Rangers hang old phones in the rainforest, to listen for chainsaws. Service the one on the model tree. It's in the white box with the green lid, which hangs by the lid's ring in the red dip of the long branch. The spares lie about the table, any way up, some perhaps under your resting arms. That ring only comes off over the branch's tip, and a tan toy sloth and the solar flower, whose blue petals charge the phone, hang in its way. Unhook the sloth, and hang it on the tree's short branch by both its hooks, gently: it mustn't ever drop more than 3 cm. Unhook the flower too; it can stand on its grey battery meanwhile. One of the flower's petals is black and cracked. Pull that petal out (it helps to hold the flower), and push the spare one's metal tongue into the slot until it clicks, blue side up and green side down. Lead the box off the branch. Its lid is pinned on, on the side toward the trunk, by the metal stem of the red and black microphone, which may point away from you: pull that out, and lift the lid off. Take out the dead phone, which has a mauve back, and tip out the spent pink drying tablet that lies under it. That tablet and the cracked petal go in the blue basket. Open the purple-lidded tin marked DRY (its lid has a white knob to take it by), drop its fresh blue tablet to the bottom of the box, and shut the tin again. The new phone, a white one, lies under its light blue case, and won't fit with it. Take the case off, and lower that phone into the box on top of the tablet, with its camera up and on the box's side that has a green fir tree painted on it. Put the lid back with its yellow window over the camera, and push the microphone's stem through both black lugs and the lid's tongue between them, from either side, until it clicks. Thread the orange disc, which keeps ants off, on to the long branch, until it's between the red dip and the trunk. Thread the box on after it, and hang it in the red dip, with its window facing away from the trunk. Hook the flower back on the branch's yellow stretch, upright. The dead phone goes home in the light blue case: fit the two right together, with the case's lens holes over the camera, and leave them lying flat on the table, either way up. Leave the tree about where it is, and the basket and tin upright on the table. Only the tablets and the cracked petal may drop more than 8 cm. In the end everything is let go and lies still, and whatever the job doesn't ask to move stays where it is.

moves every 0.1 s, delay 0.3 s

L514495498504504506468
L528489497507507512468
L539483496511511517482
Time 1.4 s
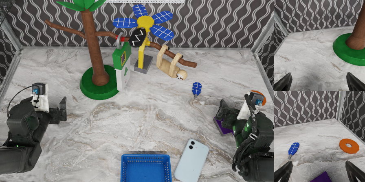C555 R586651344518528594598507479094 L424649348497532595599512499094

L541476498514511519500
L537472499517510520500
L537472499517510521500
L536472499517509521500
L537471499518509521500
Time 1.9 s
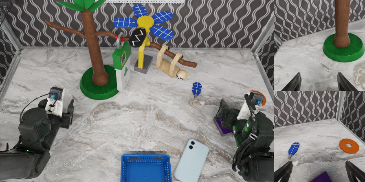C555 R586651344518528594598507479094 L437647346505527596596526488062

L538470498518510521500
L538469499518510521500
L539466500519510520500
L541465502519510519500
L542465502519511519500
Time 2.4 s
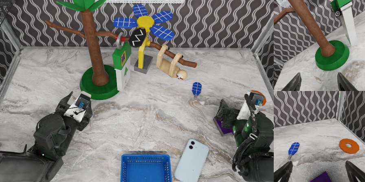C555 R586651344518528594598507479094 L454642344517516597582552478062

L542465501519511519500
L543466500519511519500
L544467500518511519500
L545468499518512519500
L545470498517512519500
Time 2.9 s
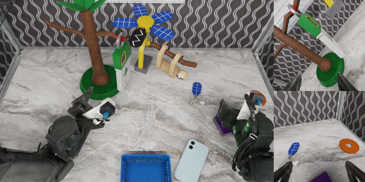C555 R586651344518528594598507479094 L470635342530505595562575476062

L546474498516513520500
L548478497515513522500
L548480497514513522500
L546482496513513521500
L535487497510510516500
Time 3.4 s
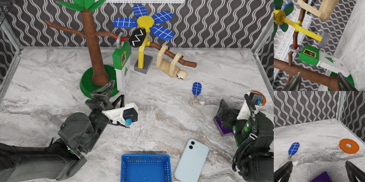C555 R586651344518528594598507479094 L487625341544496590539591485062

L530490498508509514500
L526492498507508513500
L526490498507508511500
L524489498506507509500
L519491499505506506500
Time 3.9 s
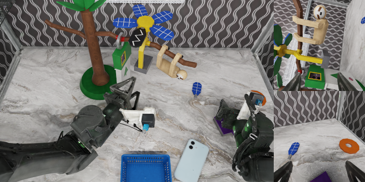C555 R586651344518528594598507479094 L500620340556496583517598493062

L517492499504505505500
L515493500504505504500
L516491499504505504500
L516489499504505503500
L517488499504505503500
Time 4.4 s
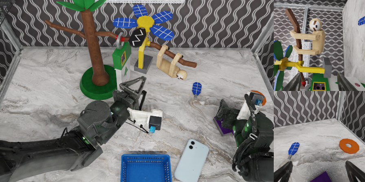C555 R586651344518528594598507479094 L506619339561498579506600498062

L514489499504504502500
L511491500503504501500
L508493500502503500500
L507493500501503499500
L507491501
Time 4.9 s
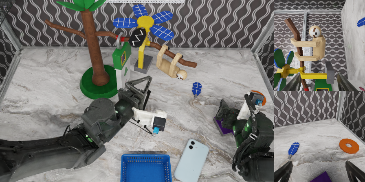C555 R586651344518528594598507479094 L509618339563499577501600501062

L507491501502502498500
L505492501
L503495500
L502496499
L501495499
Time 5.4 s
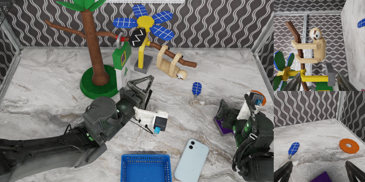C555 R586651344518528594598507479094 L510617339565499576500600501062

L501496500
L500496500
L500497500
L500497500
L499498500
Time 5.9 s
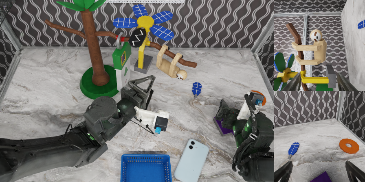C555 R586651344518528594598507479094 L511617339565499576500600501062

hold
hold
hold
hold
hold
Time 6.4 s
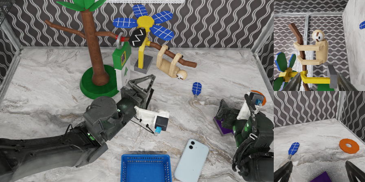C555 R586651344518528594598507479094 L511616339565497576501600503062

L509501511499500501500
L518502522
L525503529
L523508527497501503500
L518512521496501504500
L514511518496501504500
L510510516497500503500
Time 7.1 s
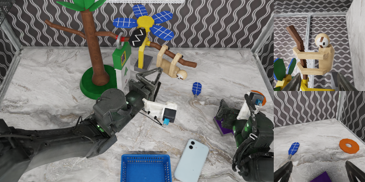C555 R586651344518528594598507479094 L518614345566495575503600504062

L508511515497500503500
L506511512497500503500
L505511511496500503500
L505510510496500503500
L505510510496500503500
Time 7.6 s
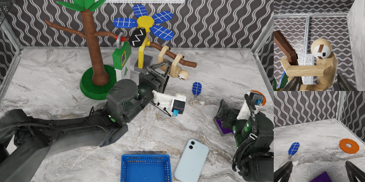C555 R586651344518528594598507479094 L524614351566495575503600504062

L505511510497500503500
L503511509497500503500
L502511507496500503500
L500512506496500504500
L499512505496500504500
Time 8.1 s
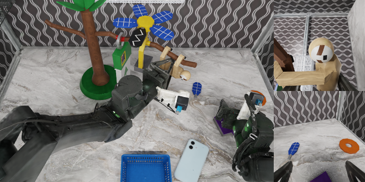C555 R586651344518528594598507479094 L526614354566495575503600504062

L499513505496500504500
L499512505496500504500
L499513505496500504500
L499512504496500503500
L498512503497499503500
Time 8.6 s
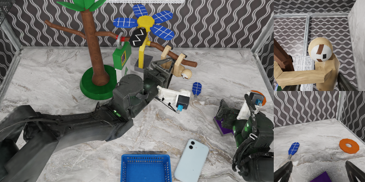C555 R586651344518528594598507479094 L527614354566495575503600504062

L498512503497499502500
L498511503498499502500
L498509503
L498505501
L499497499
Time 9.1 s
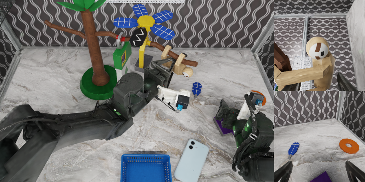C555 R586651344518528594598507479094 L527615355567497574501600503062

L498490499502499498500
L498489499502499497500
L499490498502500497500
L499489498502500497500
L499490498502500497500
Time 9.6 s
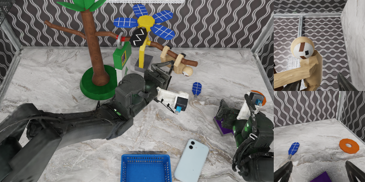C555 R586651344518528594598507479094 L527620355567502574498600499062

L499490498502500497500
L499490498502500497500
L499488498502500498500
L500486497
L500487497
L500488497
L500488497
L500489497
L500489497
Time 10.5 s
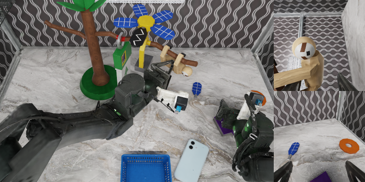C555 R586651344518528594598507479094 L526619356566501575498600500062

L501489497
L501491497
L501495498
L502500498
L502502499
L502503499
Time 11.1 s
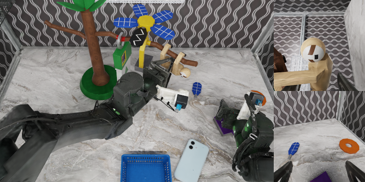C555 R586651344518528594598507479094 L526616355566499575500600501062

L501503500
L501503500
L501503500
L501502500
L501503500
L501502500
L501502500
L501502500500500500460
L501502500500500500460
L501503500499500500460
L500501500500500500464
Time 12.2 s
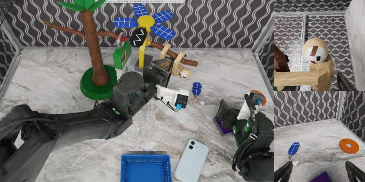C555 R586651344518528594598507479094 L526615355566499575500600501054

L500500500500500500465
L500499501501500499465
L499493500502500498490
L498487500504501497490
L494484496505501497490
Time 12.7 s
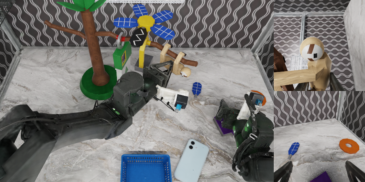C555 R586651344518528594598507479094 L526616355566500575499600500036

L491481491506501496490
L484482485506501497490
L480481481506500497490
L482482484505500497490
L484488486504500498490
L486489488504500498490
L486488488504500498490
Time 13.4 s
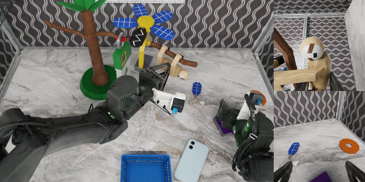C555 R586651344518528594598507479094 L523615351567498574501600502036

L487484489505499497490
L490482492505499497490
L490483493505499497490
L490485493505499497490
L489487491504499498490
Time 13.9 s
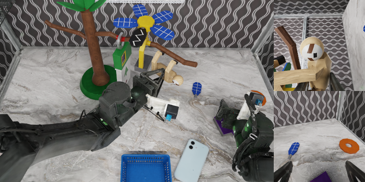C555 R586651344518528594598507479094 L519616347567499574500600501036

L489487491504499498490
L491486493504499498490
L494486496504499497490
L495488497504499498490
L496490498504499498490
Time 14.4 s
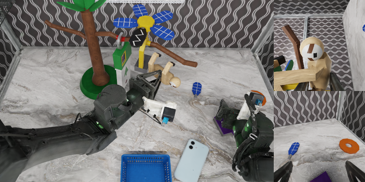C555 R586651344518528594598507479094 L517615345567498574500600502036

L495490498504499498490
L495490498504499498490
L496490498503499498490
L497490499503499498490
L498493500
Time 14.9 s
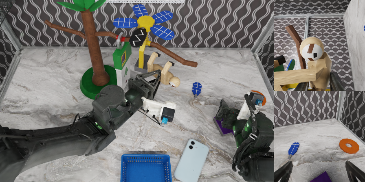C555 R586651344518528594598507479094 L516614344567497574501600503036

L499498500
L499502500
L500504500
L500503500
L500502501
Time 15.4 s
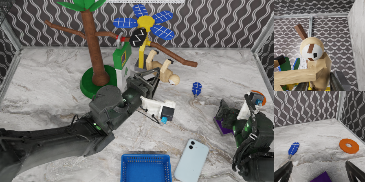C555 R586651344518528594598507479094 L515611344567493574503600506036

L501502500
hold
hold
hold
L500502501
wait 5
R492487497501495500468 L496502493
R485474493502491499468 L491502484
R478462490503487498482 L487501477
R481472491501488498500 L489495481
R477482491497486498500 L488492480
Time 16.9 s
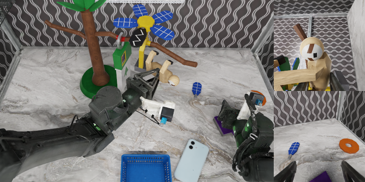C555 R585649343517527595598507480071 L515612343567494574502600506036

R475486492494484498500 L485495478
R472475491496482498500 L480499475500499500490
R476475493498485498500 L485494480
R475476492498485498500 L478493483501498499490
R473480491496484497500 L470500486500497500490
